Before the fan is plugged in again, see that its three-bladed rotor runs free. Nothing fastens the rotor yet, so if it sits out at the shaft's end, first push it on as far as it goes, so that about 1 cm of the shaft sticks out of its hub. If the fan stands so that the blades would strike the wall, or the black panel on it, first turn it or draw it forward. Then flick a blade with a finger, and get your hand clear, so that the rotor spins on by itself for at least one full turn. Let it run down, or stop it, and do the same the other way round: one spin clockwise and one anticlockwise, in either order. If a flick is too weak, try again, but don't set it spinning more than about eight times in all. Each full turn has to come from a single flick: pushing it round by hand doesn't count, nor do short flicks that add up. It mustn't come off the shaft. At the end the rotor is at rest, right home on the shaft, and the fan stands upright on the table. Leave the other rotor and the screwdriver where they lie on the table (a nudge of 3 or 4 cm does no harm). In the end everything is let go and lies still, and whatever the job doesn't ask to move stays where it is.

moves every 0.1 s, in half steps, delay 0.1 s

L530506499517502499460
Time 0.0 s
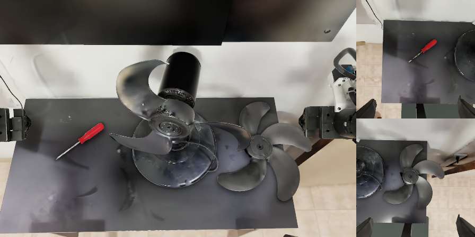C563 R586654327498588547600500505092 L409653325500588547600498504092

L557510499532506497460
L598510488554508496460
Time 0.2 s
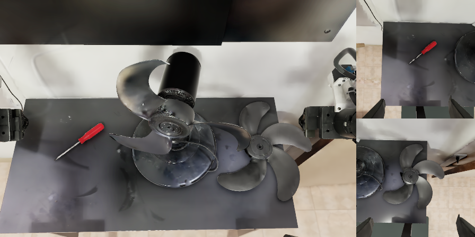C563 R586654327498588547600500505092 L413656326501585553600498502053

L619504480567508493474
L630508471566504491486
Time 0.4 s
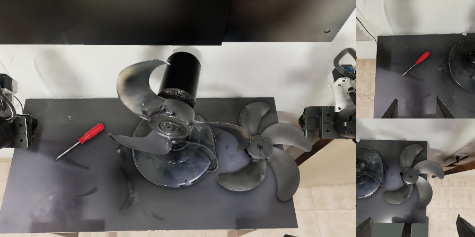C563 R586654327498588547600500505092 L425656326506571570600498493029

L625516474560498489500
L617520480554490489500
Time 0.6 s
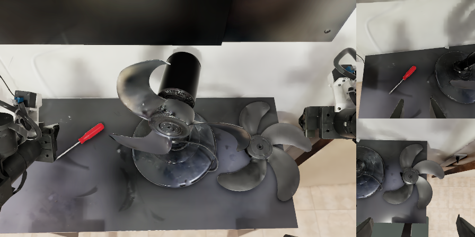C563 R586654327498588547600500505092 L436657324513559579599497486028

L606520482549484490500
L597514484549478492500
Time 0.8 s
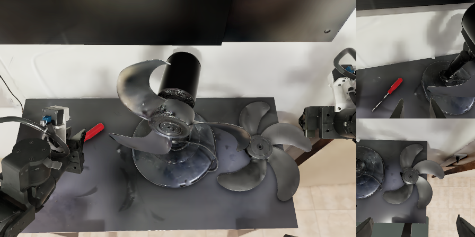C563 R586654327498588547600500505092 L450658322520546587598496480028

L592510486548478494500
L594512487544478499500
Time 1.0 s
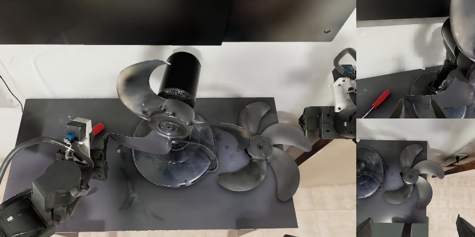C563 R586654327498588547600500505092 L463659320523531592597493477028

L596518486541480504500
L601520483541482509500
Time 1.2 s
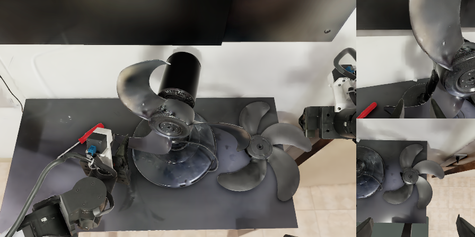C563 R586654327498588547600500505092 L475659319523517596597491478028

L606526482540486514500
L582526485531488522500
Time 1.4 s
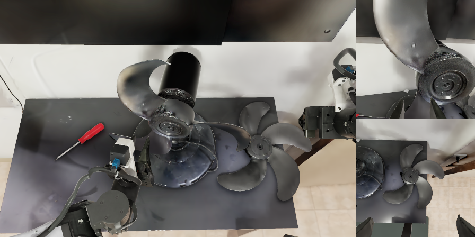C563 R586654327498588547600500505092 L489659317522499598597486478028

L562530488522490530500
L530516492513492527500
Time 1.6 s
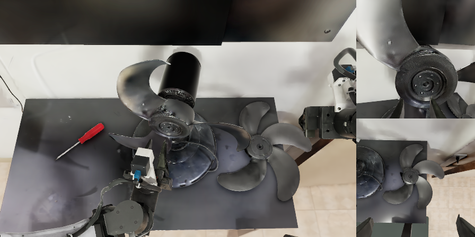C563 R586654327498588547600500505092 L495662316520493598598491480028

L514506496506494521500
L502490499503496509500
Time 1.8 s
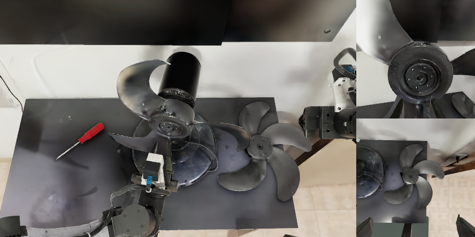C563 R586654327498588547600500505092 L496665316518493598598499482028

L505486497
L507488498
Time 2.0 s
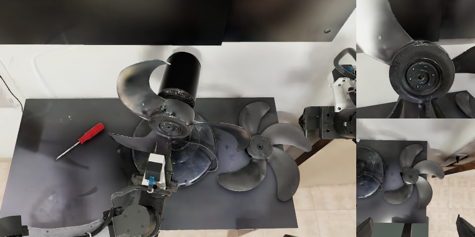C563 R586654327498588547600500505092 L496665316518493598598500482028

L507486498
L507488498
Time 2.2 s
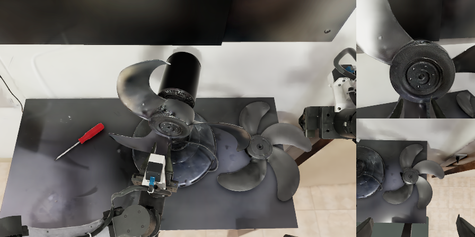C563 R586654327498588547600500505092 L496665316517493598598501483028

L506488500
L504490499
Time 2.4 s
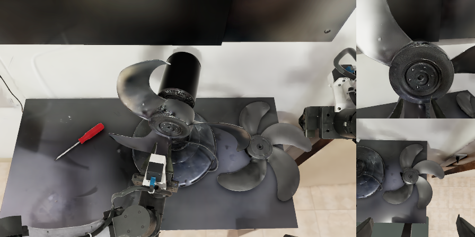C563 R586654327498588547600500505092 L496664316517492598598501483028

L502496501
hold
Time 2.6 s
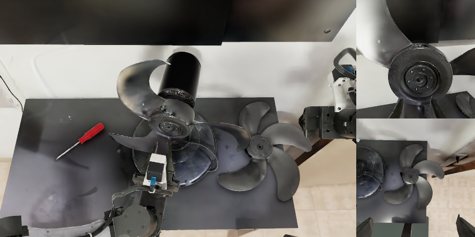C563 R586654327498588547600500505092 L496663316517492598598501483028

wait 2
L509498519
L515498540
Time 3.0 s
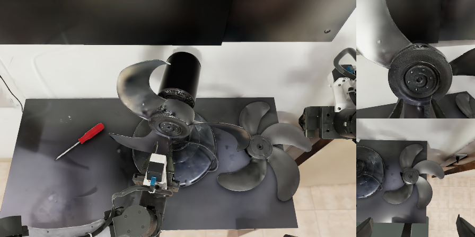C563 R586654327498588547600500505092 L497663316517492598598501483028

L516500549
L511506554
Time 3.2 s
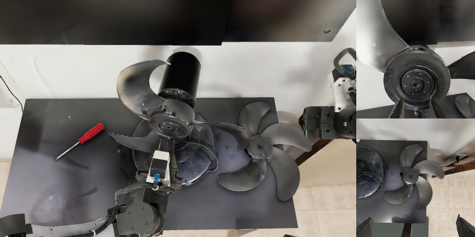C563 R586654327498588547600500505092 L498663319517492598599501483028

L510506543
L508506536
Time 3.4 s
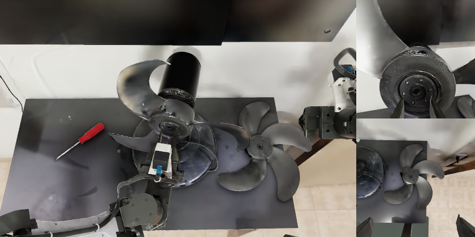C563 R586654327498588547600500505092 L499663322516492598599501484028

L507504531
L505504531
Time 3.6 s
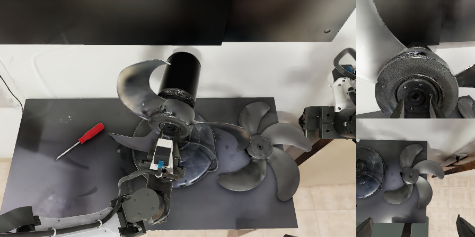C563 R586654327498588547600500505092 L500663325517492598599501483028

L506506529
L504506528
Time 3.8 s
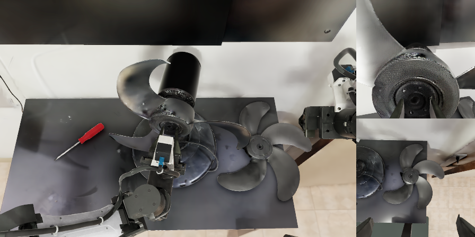C563 R586654327498588547600500505092 L500663326517492598599501483028

L504506528
L501506530
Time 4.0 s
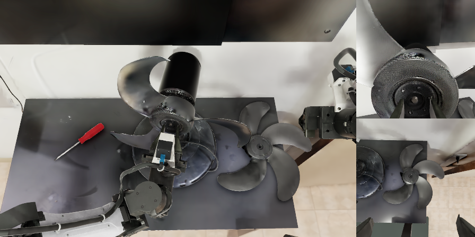C563 R586654327498588547600500505092 L501663327517492598598501483028

L499506523
L499506516
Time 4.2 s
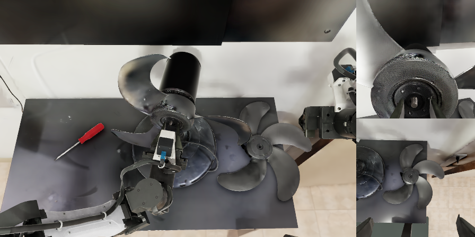C563 R586654327498588547600500505092 L501663329517492598598501483028

L498504512
L496504511
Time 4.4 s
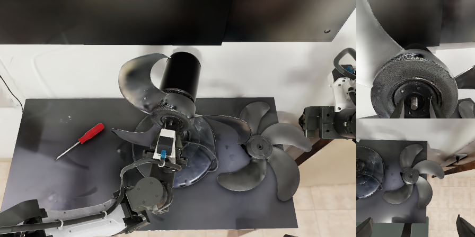C563 R586654327498588547600500505092 L501663329518492598598501482028

L496506511
L496506511
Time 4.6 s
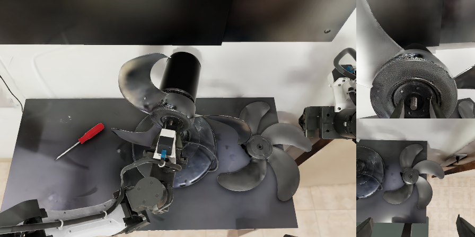C563 R586654327498588547600500505092 L501664330518492598598501482028

L498504508
L498504506
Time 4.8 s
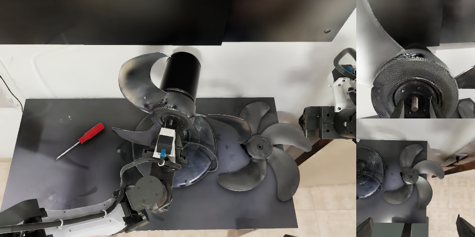C563 R586654327498588547600500505092 L501664330518492598598500482028

L498504506
L498504506
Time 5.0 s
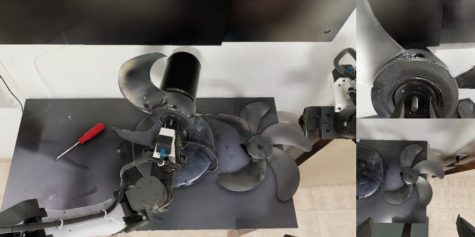C563 R586654327498588547600500505092 L501664330518492598598500482028

L498504506
L499504504
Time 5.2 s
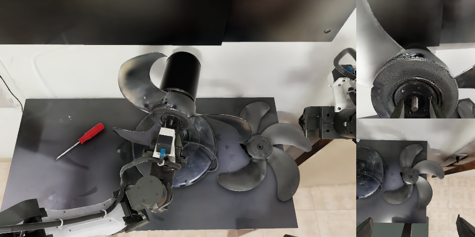C563 R586654327498588547600500505092 L501664330518492598598500482028

L499502504
L498502501
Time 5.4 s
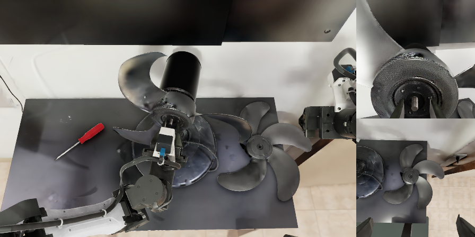C563 R586654327498588547600500505092 L501664330519492598598500481028

L498502501
hold
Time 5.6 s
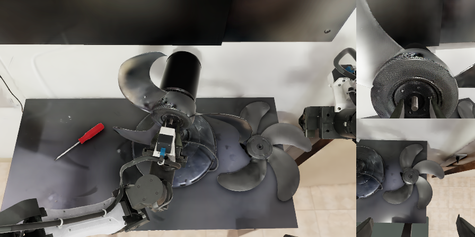C563 R586654327498588547600500505092 L501664330519492598598500481028

hold
hold
L498502501
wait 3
L493500477
L488498450
L486472429
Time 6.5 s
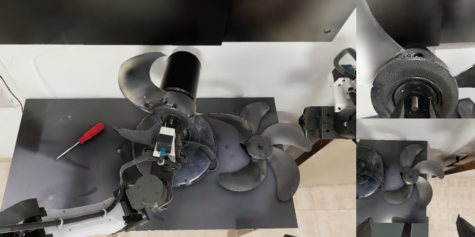C563 R586654327498588547600500505092 L501664330518492598598500482028

L488442410
L495398429
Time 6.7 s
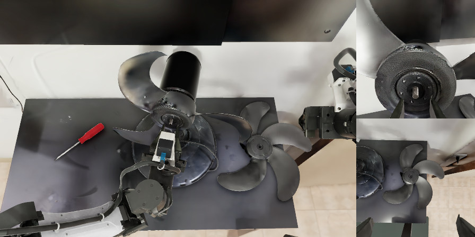C563 R586654327498588547600500505092 L501663324519494598598503481028

L501378456504498495500
L509360478505498491500
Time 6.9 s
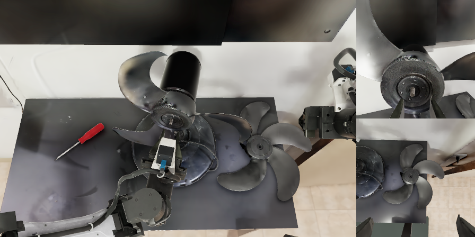C563 R586654327498588547600500505092 L501656322518495598598506482028

L513352479506502487500
L511372476506504487500
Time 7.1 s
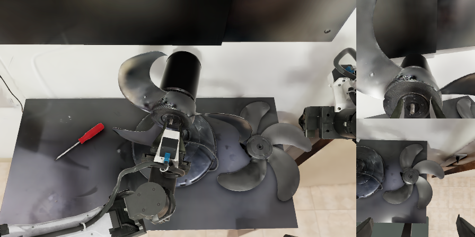C563 R586654327498588547600500505092 L503646323518495598598506483028

L508394473506504487500
L502432473505502491500
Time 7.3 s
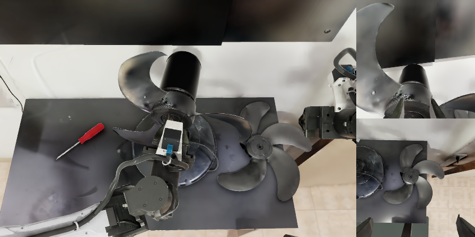C563 R586654327498588547600500505092 L504640323517494598598504483028

L500454473504502493500
L498470472504504495500
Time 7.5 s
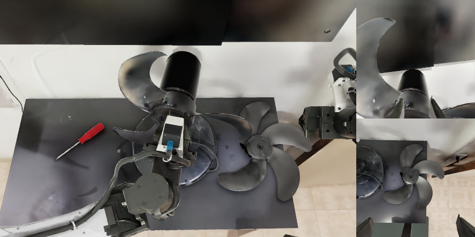C563 R586654327498588547600500505092 L504637323517493598598503483028

L498472472502504494500
L501472471502504494500
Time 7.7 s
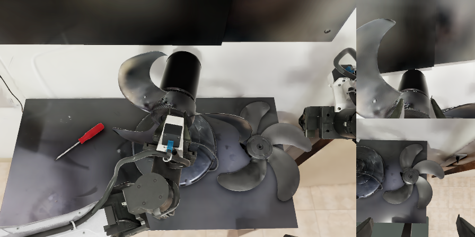C563 R586654327498588547600500505092 L504637323517494598598504483028

L499468470503504490500
L494470477503502490500
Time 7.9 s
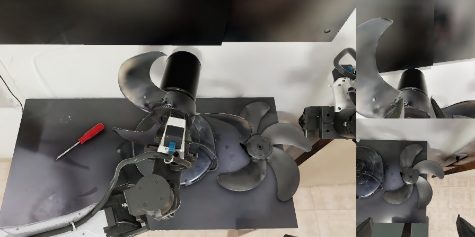C563 R586654327498588547600500505092 L505636322519494598598504482028

L493478489502500494500
L497490495
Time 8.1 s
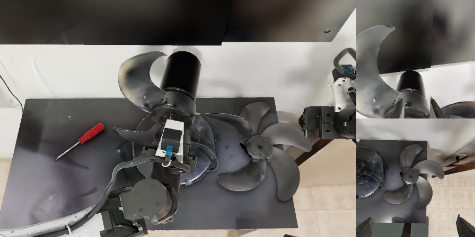C563 R586654327498588547600500505092 L504634320519492598598502481028

hold
hold
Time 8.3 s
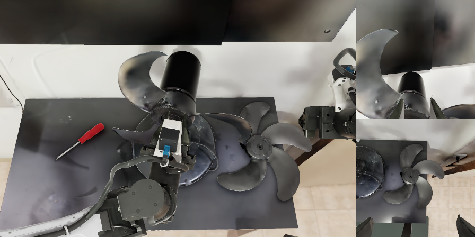C563 R586654327498588547600500505092 L504633320518492598598501482028

hold
hold
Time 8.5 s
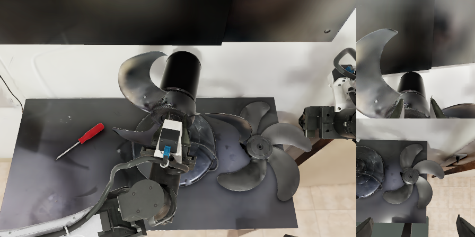C563 R586654327498588547600500505092 L504633320518492598598501482028

L512506550500500500472
L522510597500498500472
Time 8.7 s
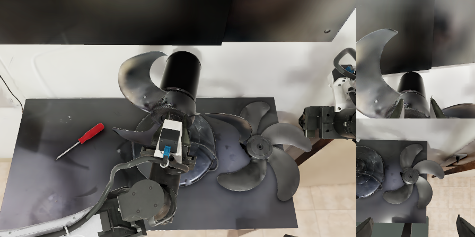C563 R586654327498588547600500505092 L504632320518492598598500482007

L539530619499500502493
L553556613496504505500
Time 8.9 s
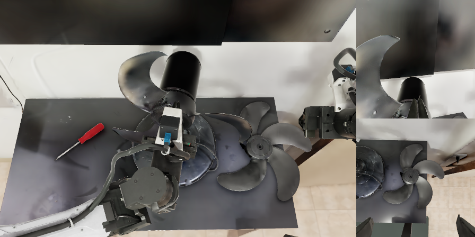C563 R586654327498588547600500505092 L505632330514491599599500485000

L615646548497508503500
L665722494498508499500
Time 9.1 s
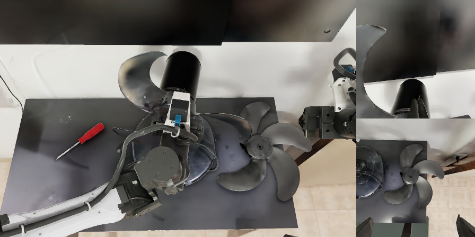C563 R586654327498588547600500505092 L510636337514489598599497485000

L670768404493506510500
L642770332490502520500
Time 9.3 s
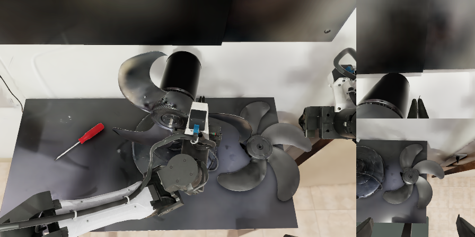C563 R586654327498588547600500505092 L527657332518488598598494481000

L571678329492496519500
L513612368494490519500
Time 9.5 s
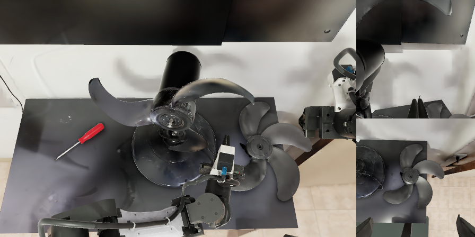C563 R586654327498588547600500505092 L539673312524489596597495475000

L480558444497484516500
L476548490497486518500
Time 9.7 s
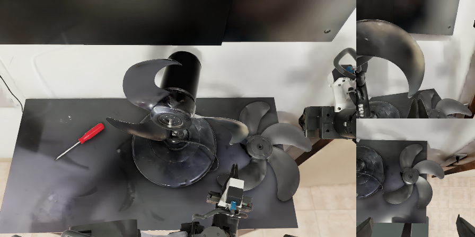C563 R586654327498588547600500505092 L538673304522489597597492477000

L483554507497490522500
L489550507499494518500
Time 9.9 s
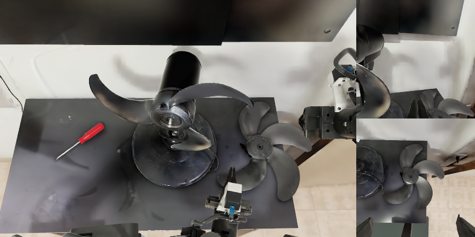C563 R586654327498588547600500505092 L537674304520490598598493480000

L491548508499496516500
L493548508499498516500
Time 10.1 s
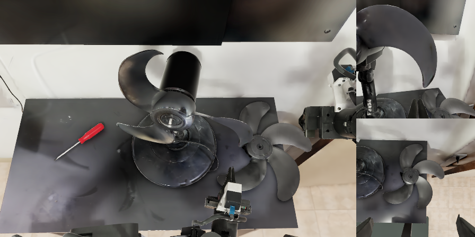C563 R586654327498588547600500505092 L537675304518490598598496481000

L496540505498498512500
L498520506500498506500
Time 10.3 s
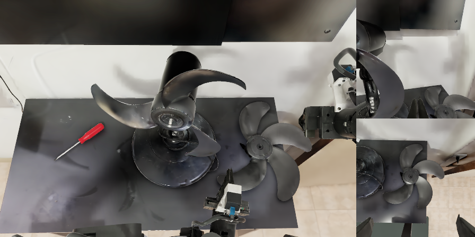C563 R586654327498588547600500505092 L537679304519491598598500481000

L498508506
L498502506
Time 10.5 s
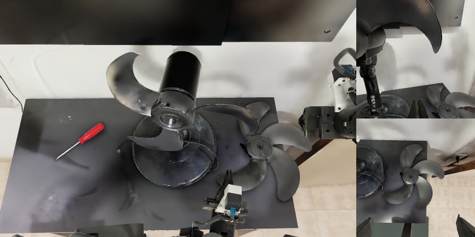C563 R586654327498588547600500505092 L537680304518492598598501482000

L498500506
L499498504
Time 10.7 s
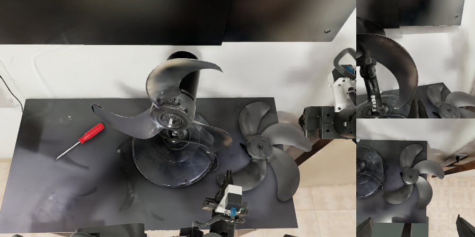C563 R586654327498588547600500505092 L537680304518492598598501482000

L499498504
hold
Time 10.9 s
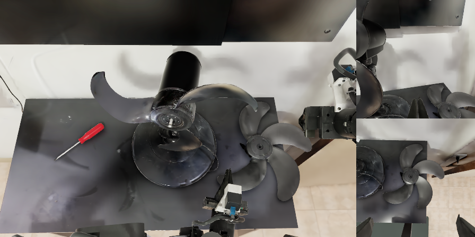C563 R586654327498588547600500505092 L536680305518491598598501482000

hold
hold
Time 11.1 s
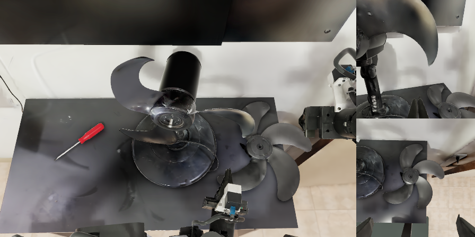C563 R586654327498588547600500505092 L536680305518491598598501482000

hold
hold
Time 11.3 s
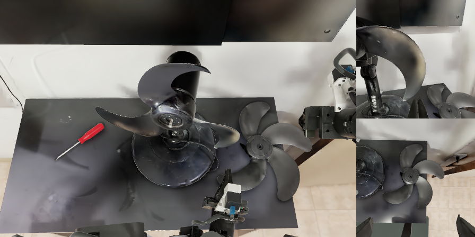C563 R586654327498588547600500505092 L536680305518491598598501482000

hold
hold
